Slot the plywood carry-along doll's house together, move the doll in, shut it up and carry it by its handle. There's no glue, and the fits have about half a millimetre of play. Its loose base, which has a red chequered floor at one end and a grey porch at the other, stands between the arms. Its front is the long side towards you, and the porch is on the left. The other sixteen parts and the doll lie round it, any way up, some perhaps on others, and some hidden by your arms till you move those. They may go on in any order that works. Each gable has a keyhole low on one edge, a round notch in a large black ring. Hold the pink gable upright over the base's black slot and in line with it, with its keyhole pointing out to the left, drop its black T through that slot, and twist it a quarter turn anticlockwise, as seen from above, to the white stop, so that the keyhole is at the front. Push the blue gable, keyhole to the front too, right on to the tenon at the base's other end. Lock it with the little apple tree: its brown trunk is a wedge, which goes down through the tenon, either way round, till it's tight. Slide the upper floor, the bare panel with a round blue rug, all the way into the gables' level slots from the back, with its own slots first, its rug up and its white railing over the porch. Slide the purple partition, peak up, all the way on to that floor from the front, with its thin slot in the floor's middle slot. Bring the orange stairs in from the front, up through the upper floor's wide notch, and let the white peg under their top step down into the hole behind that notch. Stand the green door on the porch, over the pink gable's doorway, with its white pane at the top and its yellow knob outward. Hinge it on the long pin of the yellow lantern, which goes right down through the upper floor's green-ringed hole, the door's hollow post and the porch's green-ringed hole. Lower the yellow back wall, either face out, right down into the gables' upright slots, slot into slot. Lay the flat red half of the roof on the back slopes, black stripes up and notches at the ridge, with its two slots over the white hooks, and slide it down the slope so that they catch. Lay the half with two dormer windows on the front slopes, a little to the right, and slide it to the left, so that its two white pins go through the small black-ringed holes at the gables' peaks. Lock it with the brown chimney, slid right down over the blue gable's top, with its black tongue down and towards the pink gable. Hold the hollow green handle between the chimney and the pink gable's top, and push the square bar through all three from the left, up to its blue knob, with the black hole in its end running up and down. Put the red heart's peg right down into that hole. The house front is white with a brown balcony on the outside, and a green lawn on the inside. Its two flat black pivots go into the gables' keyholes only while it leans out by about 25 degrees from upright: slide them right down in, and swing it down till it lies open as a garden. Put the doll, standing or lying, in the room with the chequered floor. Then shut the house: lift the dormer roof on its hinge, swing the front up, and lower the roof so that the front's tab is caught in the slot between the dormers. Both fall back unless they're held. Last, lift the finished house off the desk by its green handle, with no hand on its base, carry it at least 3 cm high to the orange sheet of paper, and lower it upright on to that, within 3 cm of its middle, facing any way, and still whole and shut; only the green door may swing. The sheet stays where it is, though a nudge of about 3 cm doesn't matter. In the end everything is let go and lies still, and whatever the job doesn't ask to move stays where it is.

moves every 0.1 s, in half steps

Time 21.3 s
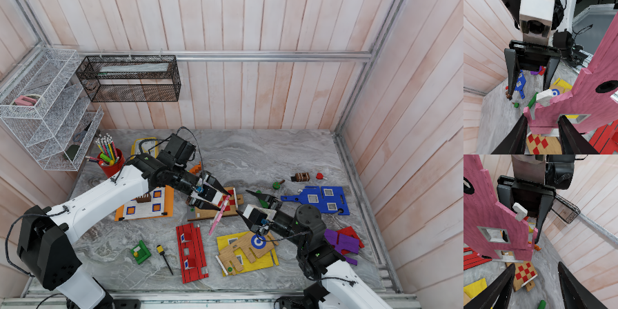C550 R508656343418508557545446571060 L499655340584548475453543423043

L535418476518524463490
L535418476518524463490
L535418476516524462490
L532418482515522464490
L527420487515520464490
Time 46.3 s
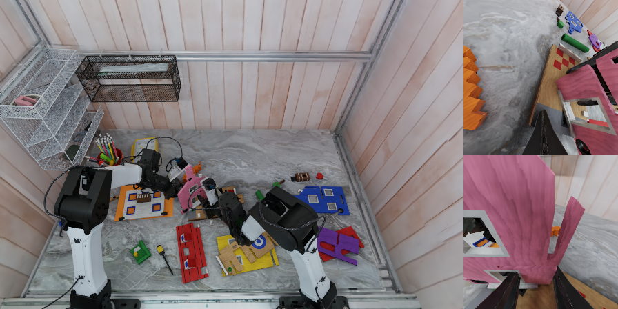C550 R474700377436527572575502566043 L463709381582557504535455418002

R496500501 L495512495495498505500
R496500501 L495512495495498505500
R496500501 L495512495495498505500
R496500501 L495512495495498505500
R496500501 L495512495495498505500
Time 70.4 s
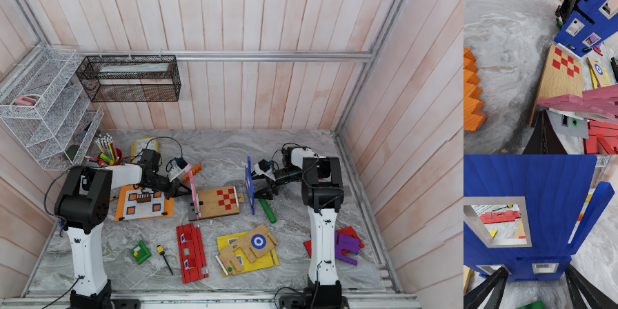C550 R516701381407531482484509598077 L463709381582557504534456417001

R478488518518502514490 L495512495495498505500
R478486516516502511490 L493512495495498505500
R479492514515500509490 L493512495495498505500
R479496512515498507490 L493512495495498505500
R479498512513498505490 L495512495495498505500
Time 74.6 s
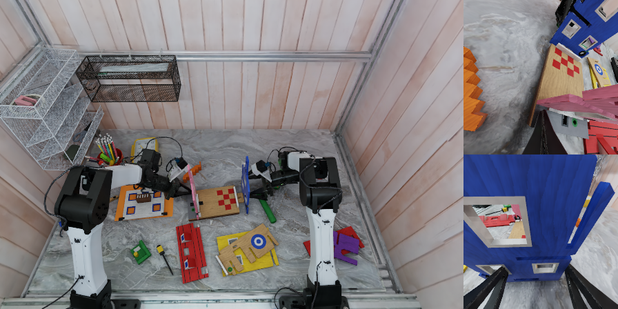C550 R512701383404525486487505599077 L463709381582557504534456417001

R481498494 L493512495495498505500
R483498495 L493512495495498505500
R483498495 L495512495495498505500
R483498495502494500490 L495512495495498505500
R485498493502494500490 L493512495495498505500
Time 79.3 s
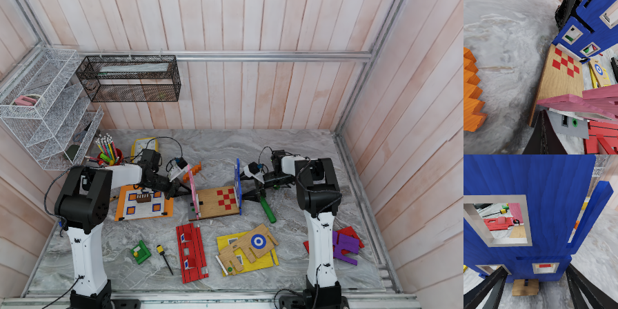C550 R505701381405526485486504599085 L463709381582556504534456417001

R500500500500500500511 L493512495495498505500
R507498504 L493512495495498505500
R511498506 L493512495495498505500
R509498504 L493512495495498505500
R505498503 L493512495495498505500
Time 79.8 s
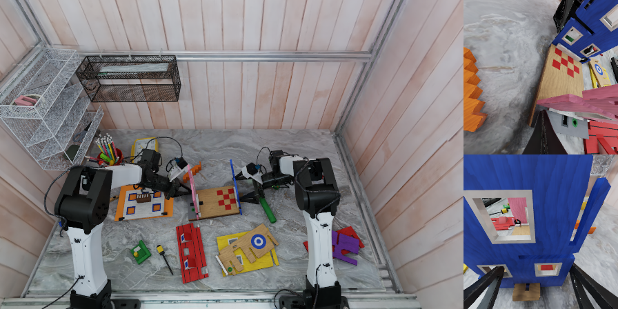C550 R504702380405526484485504599090 L463709381582556504534456417001

R505498503 L493512495495498505500
R504498503 L493512495495498505500
L493512495495498505500
L493512495495498505500
L493512495495498505500
L493512495495498505500
L493512495495498505500
L493512495495498505500
L493512495495498505500
L493512495495498505500
R519492496 L493512495495498505500
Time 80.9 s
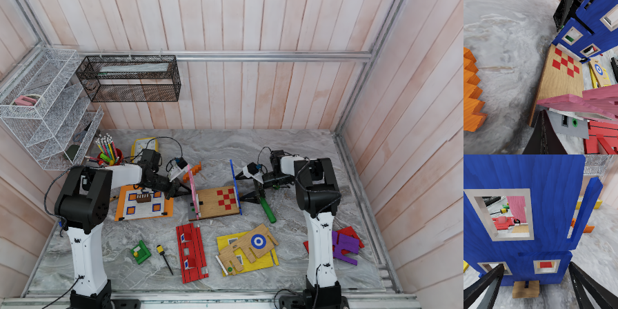C550 R504702381405526485486504599090 L463709381582556504534456417001

R538486493498498502500 L493512495495498505500
R541488500 L493512495495498505500
R534494505498500500500 L493512495495498505500
R520514494489500496500 L493512495495498505500
R515522487481498492500 L493512495495498505500
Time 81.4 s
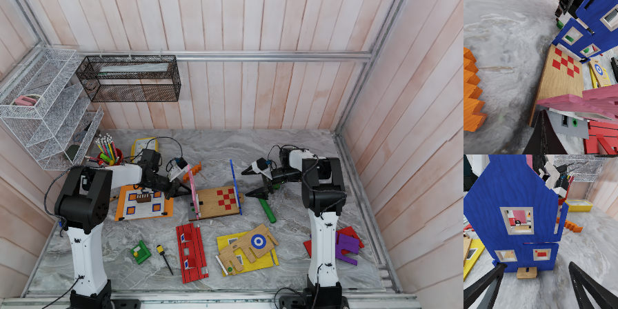C550 R512696382404526487488502599090 L463709381582556504534456417001

R513522488471500484500 L493512495495498505500
R514522489462500474500 L493512495495498505500
R513524486454502466500 L493512495495498505500
R515526487449504459500 L493512495495498505500
R513524486447506457500 L493512495495498505500
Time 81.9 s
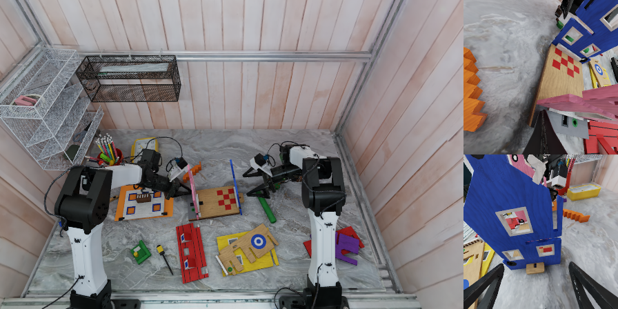C550 R513696381408534483491523597090 L463709381582556504534456417001

R511522486448508453500 L493512495495498505500
R511518486450512453500 L493512495495498505500
R511514488452514452500 L493512495495498505500
R508506489456516453500 L493512495495498505500
R509500494461518451500 L493512495495498505500
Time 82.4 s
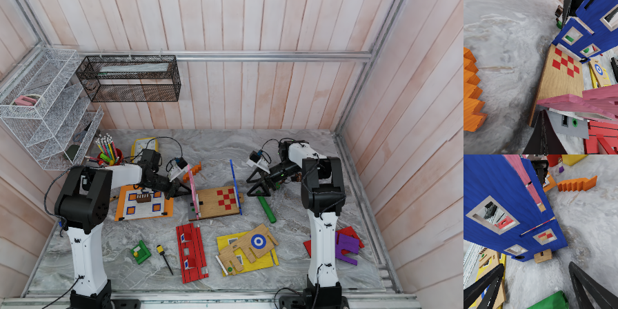C550 R515699380416549478507550586090 L463709381582556504534456417001

R511498494465520452500 L493512495495498505500
R515500497467522453500 L493512495495498505500
R515502499467526451500 L493512495495498505500
R516502501469528451500 L493512495495498505500
R518502502471530451500 L493512495495498505500
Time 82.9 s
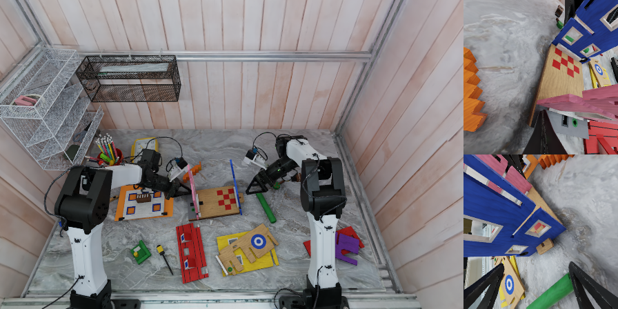C550 R517699379427564477533563570090 L463709381582556504534456417001

R520500504475530452500 L493512495495498505500
R523500507477534453500 L493512495495498505500
R523500507479534453500 L493512495495498505500
R525498509481536453500 L493512495495498505500
R524498511483538454500 L493512495495498505500
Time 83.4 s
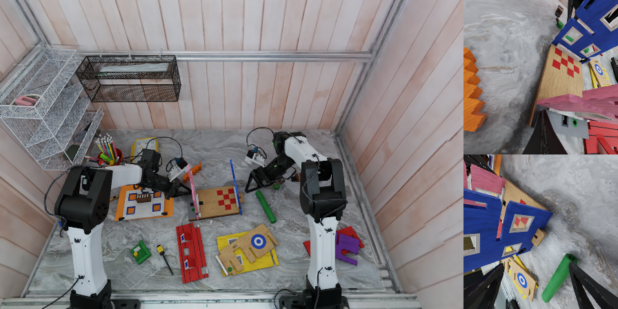C550 R521700379440577478561562550090 L463709381582556504534456417001

R526498513487540455500 L493512495495498505500
R526498513489542455500 L493512495495498505500
R527496518490542455500 L493512495495498505500
R529498520492544456500 L493512495495498505500
R530498522494546456500 L493512495495498505500
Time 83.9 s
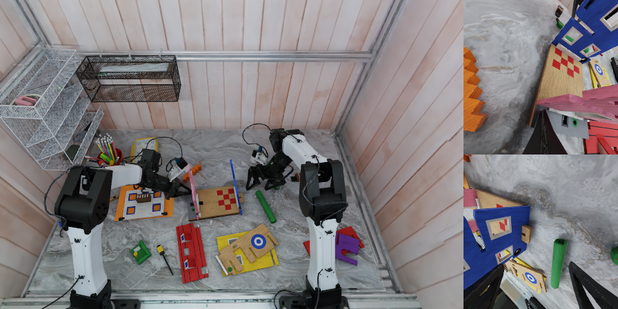C550 R524700379452586481581551528090 L463709381582556504534456417001

R532496523498546457500 L493512495495498505500
R531492527502548458460 L493512495495498505500
R531490529504548458460 L493512495495498505500
R531492531506548460472 L493512495495498505500
R533494531508550461493 L493512495495498505500
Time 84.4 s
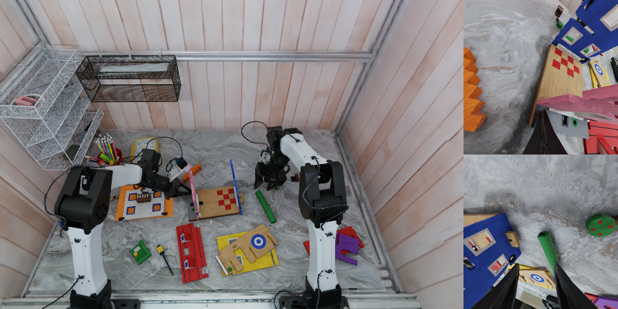C550 R529700379469594486595531497047 L463709381582556504534456417001

R534492535512550462500 L493512495495498505500
R536488536514552462500 L493512495495498505500
R536488536516552462500 L493512495495498505500
R536490534516552462500 L493512495495498505500
R536490534518552463500 L493512495495498505500
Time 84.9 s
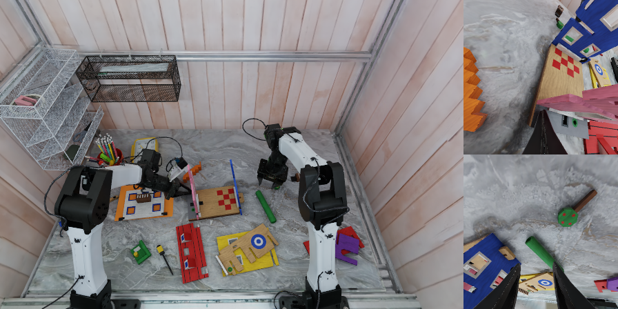C550 R533699382482598493595515471045 L463709381582556504534456417001

R536490534520552463500 L493512495495498505500
R536488536521554465500 L493512495495498505500
R538488534523554466500 L493512495495498505500
R538490534525554466500 L493512495495498505500
R540490534527554467500 L493512495495498505500
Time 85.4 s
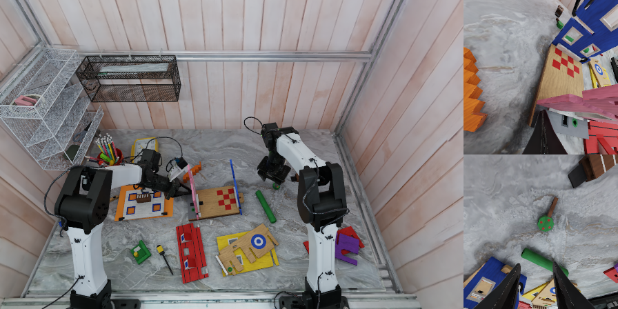C550 R537698384498600501583502444045 L463709381582556504534456417001

R538490536529554469500 L493512495495498505500
R537488538531552469500 L493512495495498505500
R535492538530546473500 L493512495495498505500
R531496537529540475500 L493512495495498505500
R524494531526528481500 L493512495495498505500
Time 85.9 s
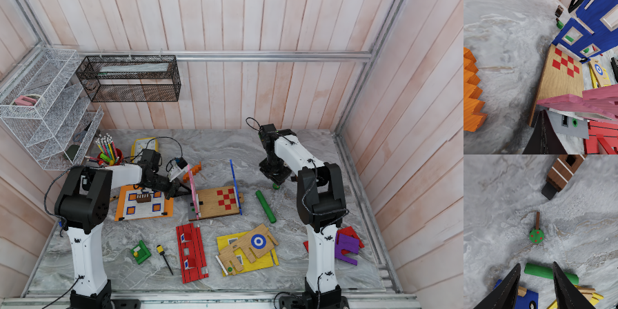C550 R541700387512599509562499422045 L463709381582556504534456417001

R519496526522518482500 L493512495495498505500
R516498522517510485500 L493512495495498505500
R517500520515506485500 L493512495495498505500
R515500517513504486500 L493512495495498505500
R515496517513502486500 L493512495495498505500
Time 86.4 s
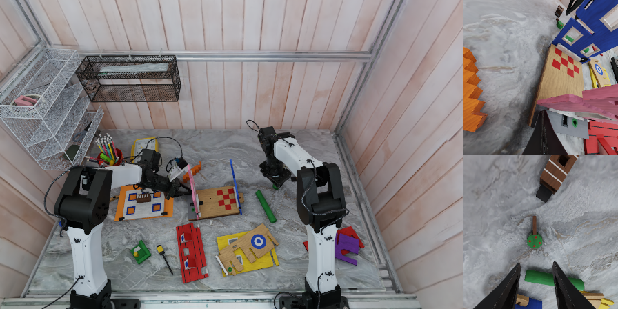C550 R542702387514598510558500419045 L463709381582556504534456417001

R513492519513502486500 L493512495495498505500
R513490519513502488500 L493512495495498505500
R513488519513502488500 L493512495495498505500
R513490519513500488500 L493512495495498505500
R513490519513500488500 L493512495495498505500
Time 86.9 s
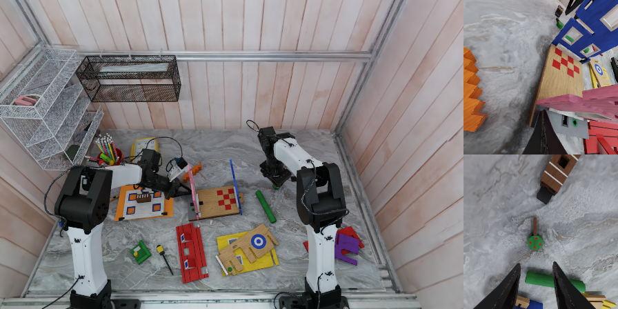C550 R543702388515598511558500418045 L463709381582556504534456417001

R511490514511500488500 L493512495495498505500
R508490512508500491500 L493512495495498505500
R507492507505502493500 L493512495495498505500
R504496503 L493512495495498505500
L493512495495498505500
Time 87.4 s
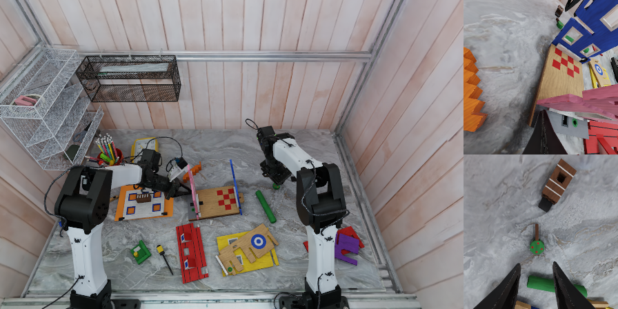C550 R544701389520597515557501418045 L463709381582556504534456417001

L493512495495498505500
L493512495495498505500
L493512495495498505500
L493512495495498505500
R500516508502498502500 L493512495495498505500
R501532516505498503500 L493512495495498505500
R503548515 L493512495495498505500
R506554509 L493512495495498505500
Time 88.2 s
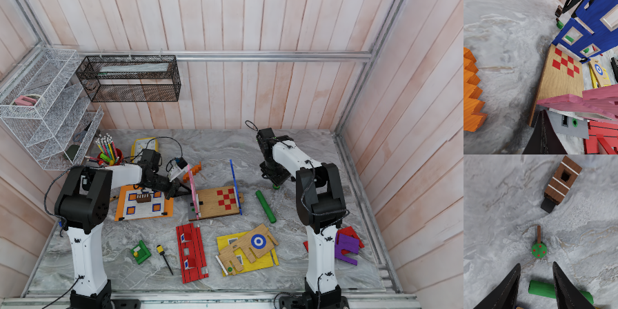C550 R544703390520596518557503418045 L463709381582556504534456417001

R506550509500498502500 L493512495495498505500
R505544507 L493512495495498505500
R505544505 L493512495495498505500
R506548499492498500500 L493512495495498505500
R507552495490498500500 L493512495495498505500
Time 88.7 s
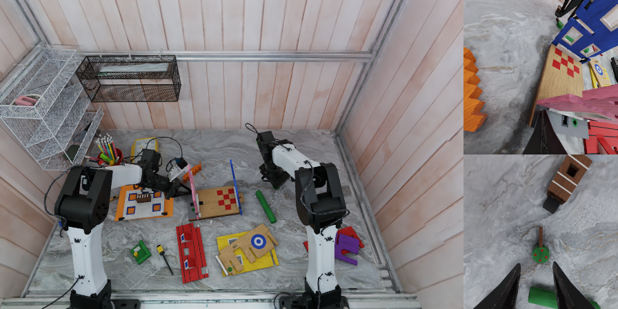C550 R544707391520596520558505418045 L463709381582556504534456417001

R507548495490498500500 L493512495495498505500
R509552494488498500500 L493512495495498505500
R510554490488498500500 L493512495495498505500
R511556488486498499500 L493512495495498505500
R509552487488498500500 L493512495495498505500
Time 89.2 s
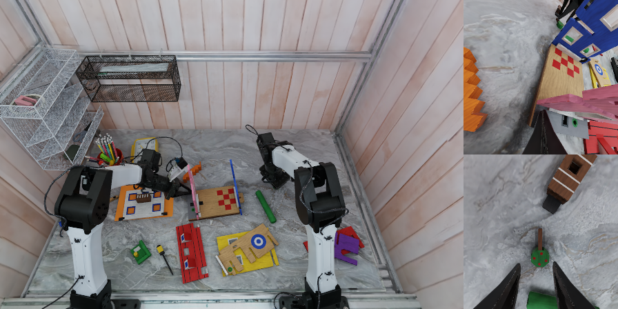C550 R544709391520596520558505419045 L463709381582556504534456417001

R508546491488500500500 L493512495495498505500
R508542491490500500500 L493512495495498505500
R507540493490500500500 L493512495495498505500
R507540493490500500500 L493512495495498505500
R508540491490500500500 L493512495495498505500
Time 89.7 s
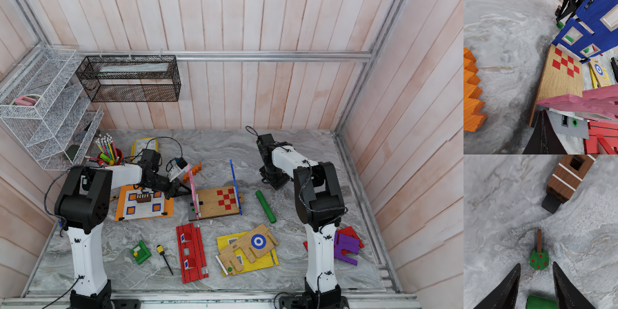C550 R544710391520596519558504419045 L463709381582556504534456417001

R505534493490498500500 L493512495495498505500
R501520494494498501500 L493512495495498505500
R498506498 L493512495495498505500
L493512495495498505500
L493512495495498505500
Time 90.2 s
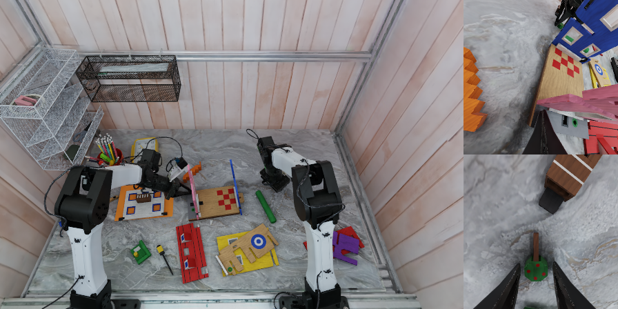C550 R545714390520597516558501419045 L463709381582556504534456417001

L493512495495498505500
L493512495495498505500
L493512495495498505500
R500498500500500500471 L493512495495498505500
R500498500500500500471 L493512495495498505500
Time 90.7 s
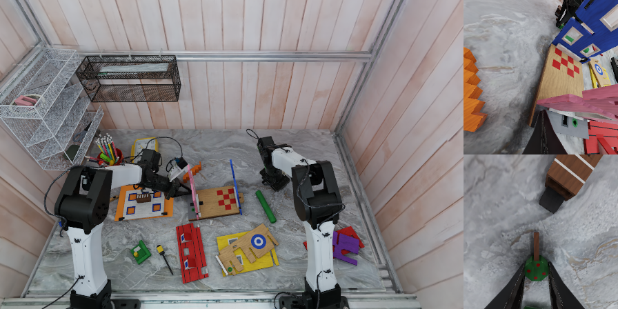C550 R545715390520597516558501419029 L463709381582556504534456417001

R500498500500500500484 L493512495495498505500
R500498500500500500490 L493512495495498505500
R500498500500500500490 L493512495495498505500
R500498500500500500490 L493512495495498505500
L493512495495498505500
L493512495495498505500
L493512495495498505500
L493512495495498505500
L493512495495498505500
L493512495495498505500
L493512495495498505500
L493512495495498505500
L493512495495498505500
L493512495495498505500
L493512495495498505500
R502478492496500499490 L490500488493498507500
R503458486494498499490 L489488484489498506500
R498422479498490502490 L477464481491500506500
